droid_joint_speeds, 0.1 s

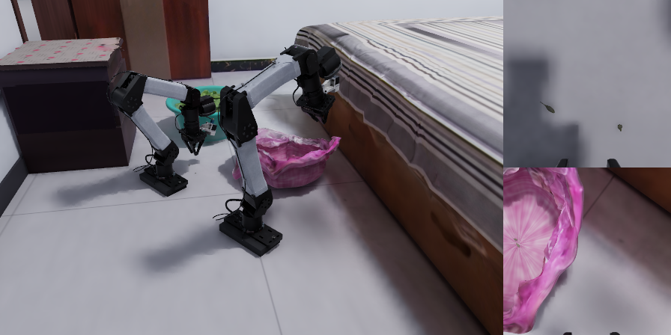R joints -13 76 98 -84 -7 -11, 272 -272 324, 48 1 -88, 0 -100 -1, 23. L joints -4 61 38 -66 -2 -2, 145 225 81, 1 3 -100, -3 -100 -3, 24. Camera -697 -878 797, 63 59 -50, 68 -73 0

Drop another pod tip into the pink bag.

[0.00, 0.00, 0.00, 0.00, 0.00, 0.00, 0.75, -0.17, 0.00, -0.22, 0.14, 0.04, -0.16, 0.76]
